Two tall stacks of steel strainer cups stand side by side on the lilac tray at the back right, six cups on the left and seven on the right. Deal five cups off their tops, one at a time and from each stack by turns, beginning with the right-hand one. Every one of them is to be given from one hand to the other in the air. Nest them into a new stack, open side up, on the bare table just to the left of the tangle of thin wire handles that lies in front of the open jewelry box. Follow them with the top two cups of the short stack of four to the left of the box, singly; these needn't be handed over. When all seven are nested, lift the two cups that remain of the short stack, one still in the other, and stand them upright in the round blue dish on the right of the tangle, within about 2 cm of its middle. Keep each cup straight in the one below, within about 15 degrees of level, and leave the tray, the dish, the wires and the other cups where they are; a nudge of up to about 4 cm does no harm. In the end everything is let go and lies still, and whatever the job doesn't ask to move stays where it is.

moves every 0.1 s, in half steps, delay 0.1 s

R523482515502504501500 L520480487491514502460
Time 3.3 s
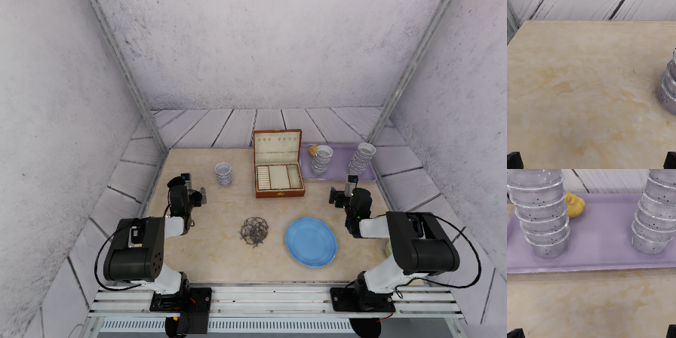C550 R592688379515538591599492488092 L427687383493545589600503506092

R548466530506506502500 L538460476481526501460
R582436555510512503500 L560428463472542502460
R601414575513512504500 L576404459468552503473
R606414588513512506500 L586414446457560504482
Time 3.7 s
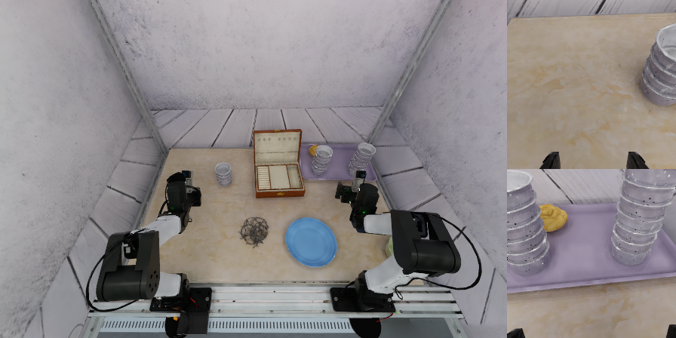C550 R605679385522533592598494479092 L432676380504551586600504493031

R603430592509512507500 L594442427446564505495
R579462593504508507500 L593460414438564505500
R560484594502506509500 L593460408438564505500
R531502567500504508500 L587454408443562504500
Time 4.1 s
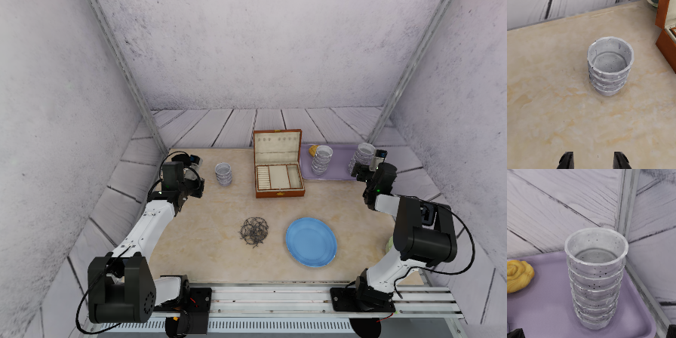C550 R621667401529526592596497471092 L445661375525567570593503464027

R514508539498502508500 L582458411445560505500
R502508513 L557486423453544503500
R504502509 L535504437464530502500
R504498509 L516516451475516499500
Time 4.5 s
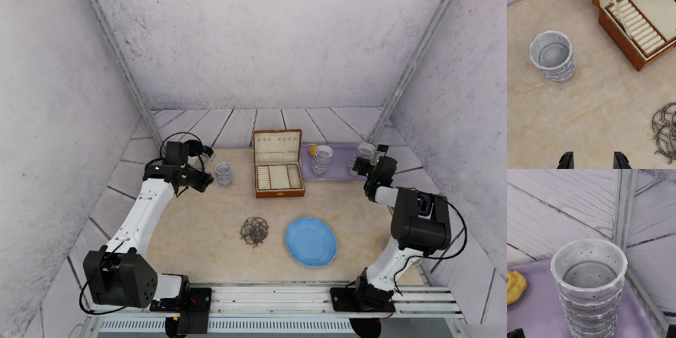C550 R623668404529528592595498470092 L455654367536579549583497444027

R501498511 L509510467486510498500
R501498511 L509498484494508498500
R501498511 L509494490497506497500
R502498507 L510492493499506498500
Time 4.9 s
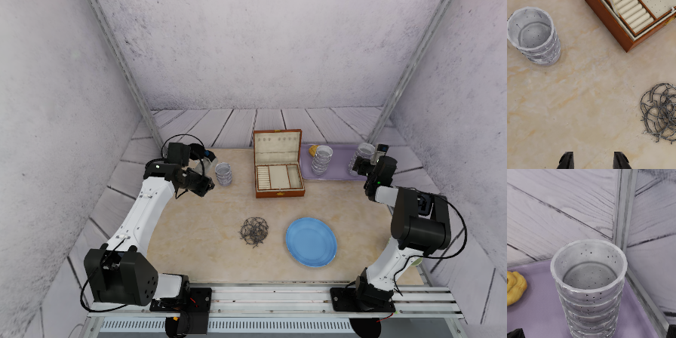C550 R623668405529528592595499470092 L455657364537582543581494442027

L509492496
L506492500
L504494501
hold
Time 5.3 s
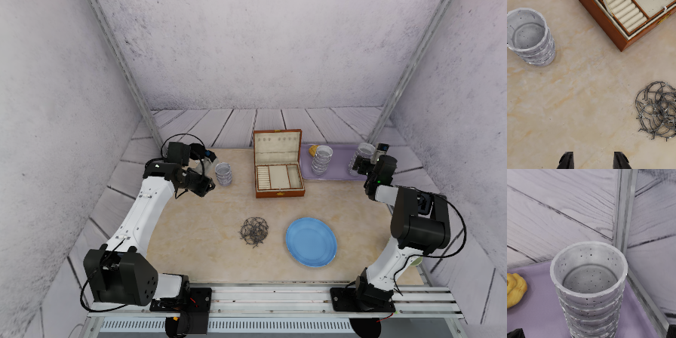C550 R623668406529528591595500470092 L456655363539582543580493441027

hold
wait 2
R504502528
R511506557501498498500
R516508573
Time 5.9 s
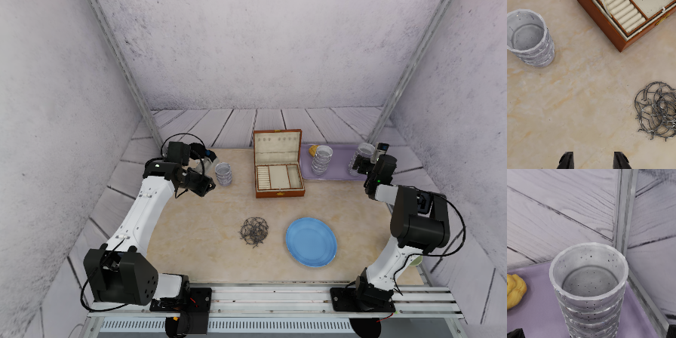C550 R624668410529527592595500470092 L456655363539582542580493441027

R516512569
R512508560
R511504557
R505504541496498499494
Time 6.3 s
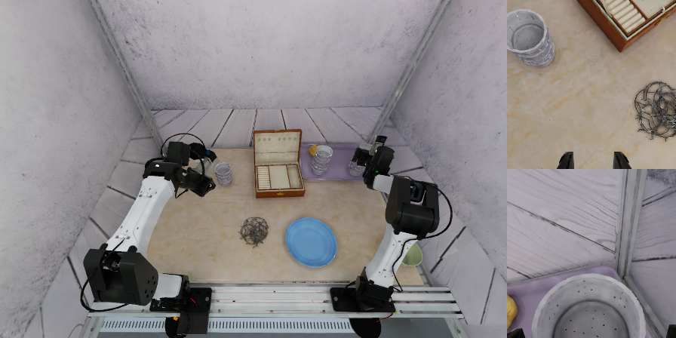C550 R628669421529526592595500470092 L456655363539582542580493441027

R500508523496498501494
R496514507
R493512502
R493510502
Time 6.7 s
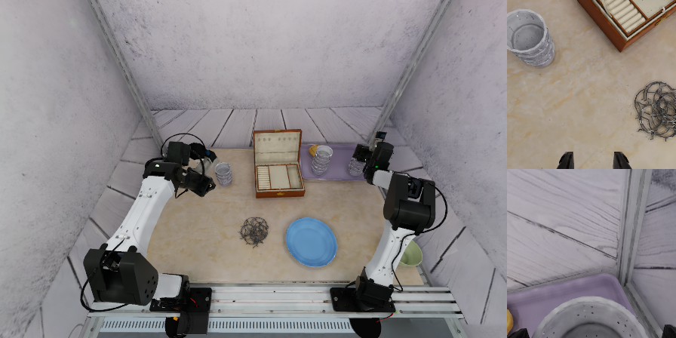C550 R629669424529527592595500470087 L456655363539582542580493441027

R494508500
R493504502
R495504503
R496504501
R496502501
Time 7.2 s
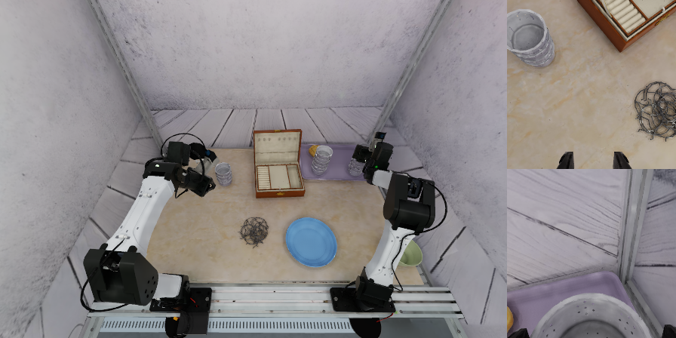C550 R628670424529528592596500470087 L456655363539582542580493441027

hold
hold
hold
hold
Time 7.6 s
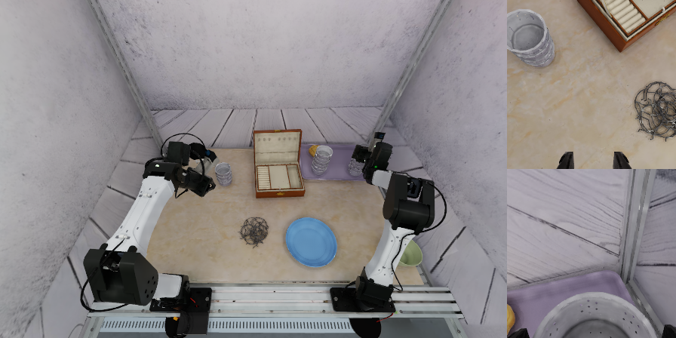C550 R628670424528528592596500471087 L456655363539582542580493441027

R501500498501500498479
R500500500501500498479
R500500500500500500489
R500500500500500500492
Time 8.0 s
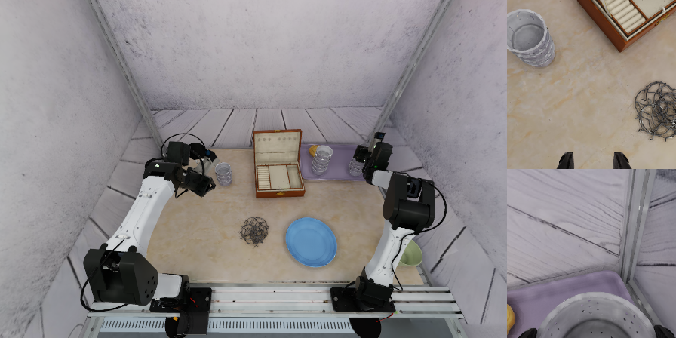C550 R628670424528528592596500471075 L456655363539582542580493441027

R501500498500500500492
R500500500500500500492
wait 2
R500474500 L533504501498504499500
R500450500 L566508500494510498500
R500424494 L614512501490516499500
R497400489 L638514504488518499500
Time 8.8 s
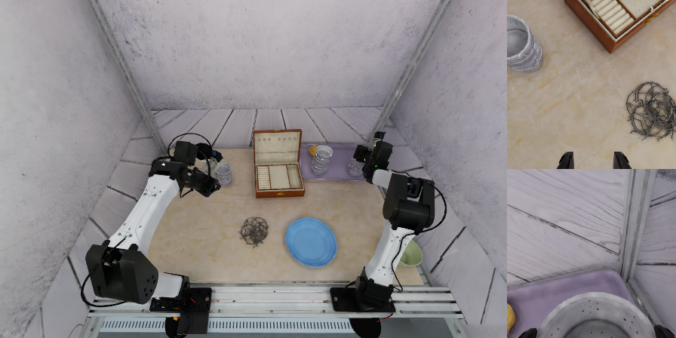C550 R628669424528531591596500471075 L466656362542583537575491434027

R481400443505490497490 L651514510488518499500
R468408401509478496490 L652514512488516499500
R433440371507468498490 L652512521488516499500
R409470366507462498490 L651512524486514498500
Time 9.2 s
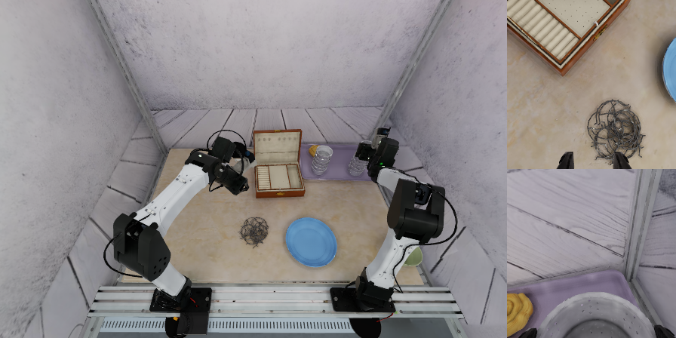C550 R622660413520531593598500478075 L494659363548584524563486424027

R379486391507458498490 L633510530485512500500
R357492411509456496490 L611514526485510502500
R339490429511456497490 L563512514487504502500
R334490434514456496490 L523512498486500504500
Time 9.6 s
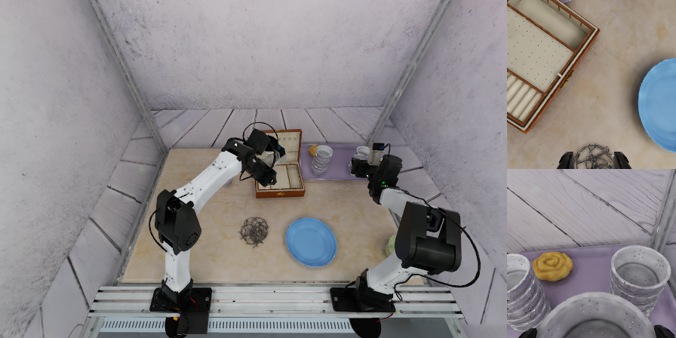C550 R602663396501533594600502499075 L516659370551584518556483419027

R340492434513460498490 L495512488488498505500
R347492431513462498490 L493508490491498504500
R349494432511464499490 L494510492491498502500
R353496431511466499490 L493510494491498502500
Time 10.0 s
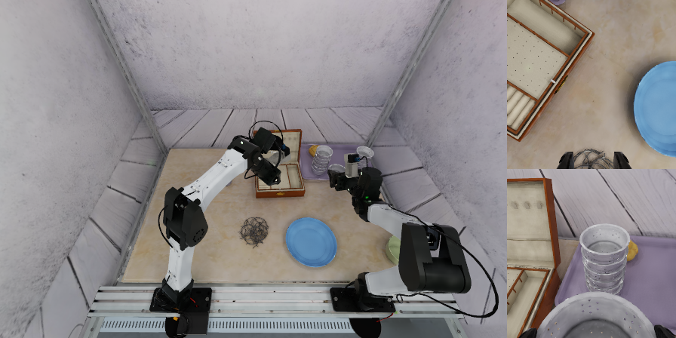C550 R574666385478532592597502523075 L517659369550585516556482419027

R357500434511468499490 L495510495493498502500
R361504433510470501490 L497508495494498500500
R365504434510472501490 L499508498
R366502437510474503490 L499506498
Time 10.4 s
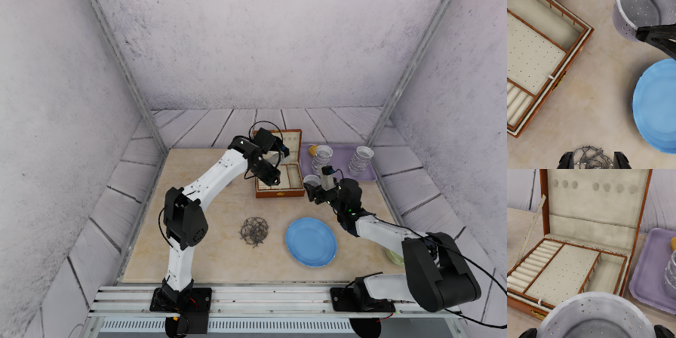C550 R546671373457532584589500546075 L516660368550586514556481420027

R384496446509480505490 L498506499
R401496455509484505490 L498506499
R446500476507496506490 L498506501
R482502491503504505490 L498506501
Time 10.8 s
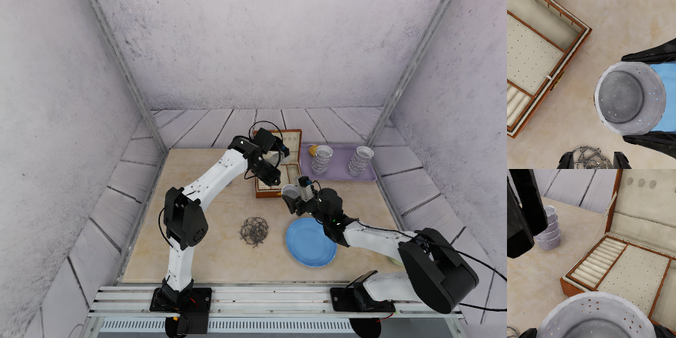C550 R526671364443530576580499560075 L517660368550585514556480420027

R508496502503508505490 L498506501
R513492504503508505490 L498504501
R512494503503508503490 L498504499
R512496501503508503490
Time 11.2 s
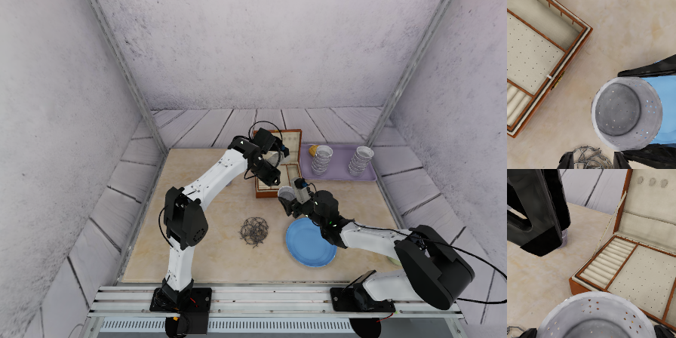C550 R525671364444530577581499559075 L516660368550586514557480420027

R512496501503506503490
R508496500503504503490
R504494501
R504492501
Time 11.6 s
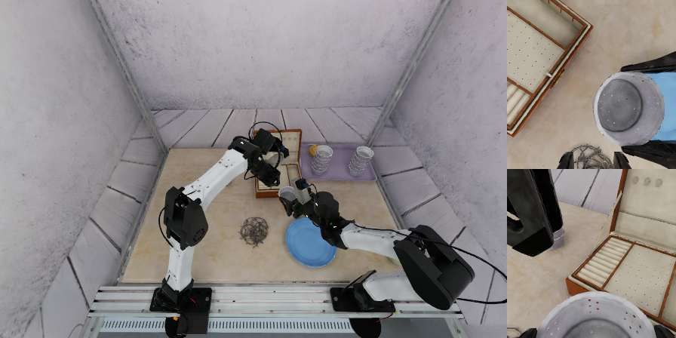C550 R526672364445529579582499557075 L516661368549586513557480420027

R502494501
hold
hold
hold
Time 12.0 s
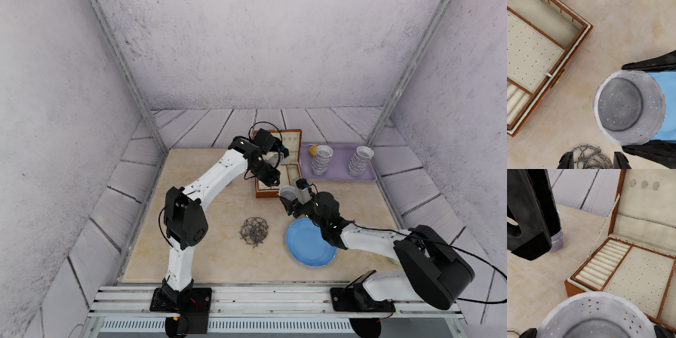C550 R527671364445528579582499557075 L516661368549586513557480420027

L514516502
L529536502
L538548505
L543554508
L545550509
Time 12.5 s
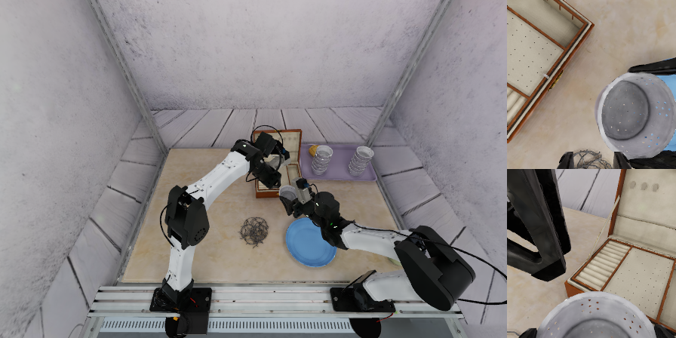C550 R527671364445527579582499557075 L519667369549586512557478421027

L540546512
L530532513
L521518512506498500500
L514508508506498502500
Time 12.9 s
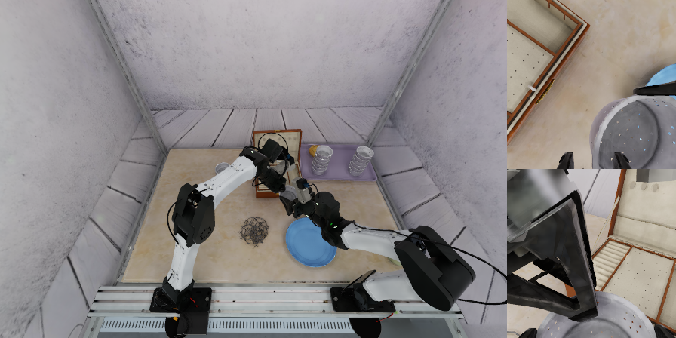C550 R527671364445527579582499557075 L523673369550586511556478420027

L509502505
L507502504
L507502504
L505502504
